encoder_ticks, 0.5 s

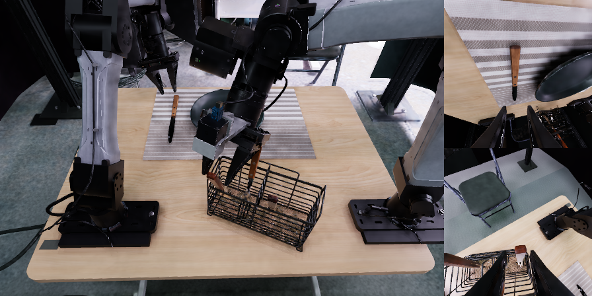R joints 77 100 88 -62 -38 -68, -17 81 192, -55 35 -76, 50 86 4, 39. L joints -8 130 113 -91 13 -6, 359 221 83, -33 -19 -92, 4 -98 19, 34. Camera -284 80 552, 67 -1 -75, -1 -100 1
2922,3188,3054,1340,1620,1269,39,1959,3526,3333,1010,2200,1977,34

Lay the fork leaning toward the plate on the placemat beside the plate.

2929,3187,3033,1367,1639,1280,40,1972,3452,3339,991,2176,1996,34
